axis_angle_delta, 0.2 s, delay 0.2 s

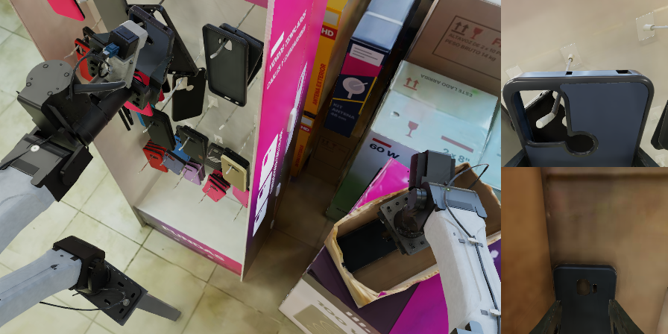R 412 -167 58, 16 -1 -99, -52 -85 -8, 43. L 349 347 343, 100 7 -2, 6 -93 -35, 75. Camera 65 -33 809, 37 24 -90, 54 -84 0

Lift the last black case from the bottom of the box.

right position: -1.1 -1.1 -2.5; rotation: -0.34 0.93 -0.12 4.1; gripper: 4.3
left position: 0.3 0.1 -0.2; rotation: 0.21 0.10 -0.97 0.7; gripper: 6.1
